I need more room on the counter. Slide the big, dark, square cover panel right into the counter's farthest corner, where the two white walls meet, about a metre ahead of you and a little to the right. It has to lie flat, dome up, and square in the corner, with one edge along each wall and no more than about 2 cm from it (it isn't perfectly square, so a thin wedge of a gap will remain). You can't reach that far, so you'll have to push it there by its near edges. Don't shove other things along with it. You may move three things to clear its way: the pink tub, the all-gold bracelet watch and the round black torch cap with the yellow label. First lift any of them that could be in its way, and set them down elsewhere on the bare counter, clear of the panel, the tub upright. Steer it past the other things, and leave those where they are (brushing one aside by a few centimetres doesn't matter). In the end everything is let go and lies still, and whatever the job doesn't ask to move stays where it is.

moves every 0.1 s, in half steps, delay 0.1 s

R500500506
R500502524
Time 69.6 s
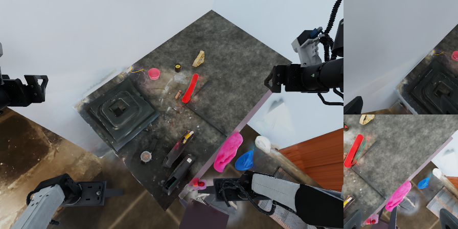C566 R587601321500588548600498503094 L410599316497554584600502502094

R497504554500502500500
R495506590501504499500
R490506622507508498500
R484512647511510497500
R477522664512514495500
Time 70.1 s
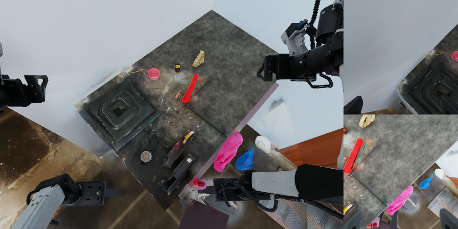C566 R585605334499590544600499504094 L410599316497554584600502502094

R463536679514516496500
R451550687517518496500
R438566686517520496500
R427578681518520498500
R416588672520520499500
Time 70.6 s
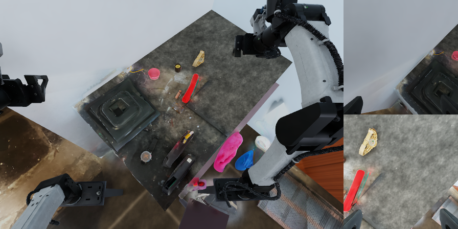C566 R573620367502589545600498500094 L410599316497554584600502502094

R411598654520522499500
R407600634520522499500
R411598614520520499500
R419588594521518500500
R433574577518518500500
